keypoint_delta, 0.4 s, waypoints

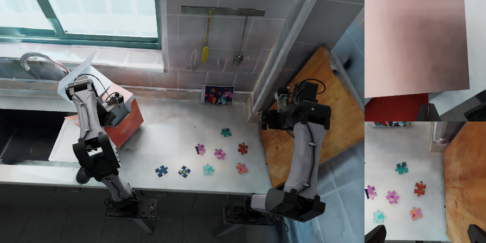R 356 663 429, 1 89 46, 100 2 -5, 92. L -294 764 479, 14 98 10, 80 -5 -60, 3. Camera 967, 2 84 54, 100 -2 0

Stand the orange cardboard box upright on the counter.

R500500500 L566498505493501497511498501
